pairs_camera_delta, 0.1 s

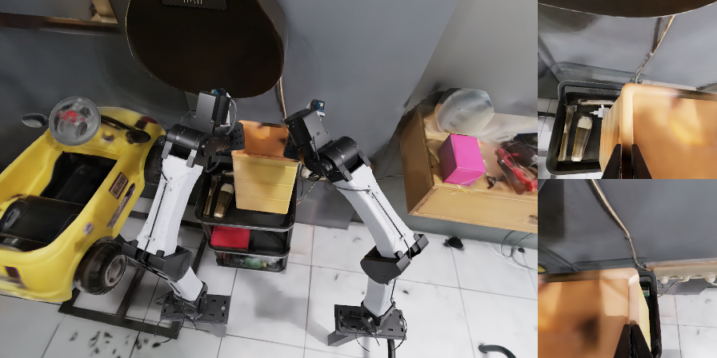R 83 -101 785, -10 -31 95, 96 21 16, 4. L -92 -118 787, 23 -20 95, 97 -4 -24, 10. Camera 992, 1 -56 -83

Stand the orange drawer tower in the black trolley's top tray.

R: position x=-17 y=+10 z=+24 rotation rx=-0.6 ry=+1.2 rz=-1.4 grip=-4 | L: position x=-19 y=+12 z=+25 rotation rx=+0.8 ry=+1.8 rz=-0.8 grip=-10
